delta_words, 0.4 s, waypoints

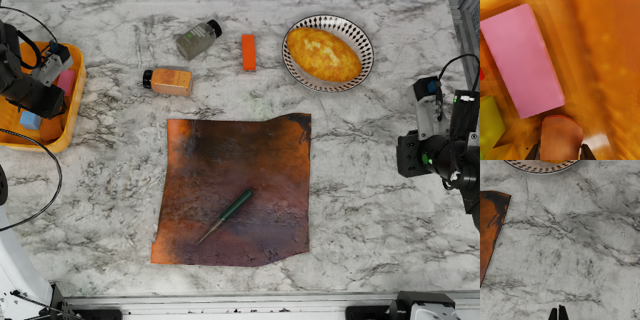R 298 684 295, -10 83 54, 98 0 19, 0. L -385 840 443, 11 97 22, 91 -1 -41, 28. Camera 863, 1 93 36, 100 -2 0

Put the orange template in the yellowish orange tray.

R right 0 tipaway 0 L down 1 near 2 tipaway 0 open 16
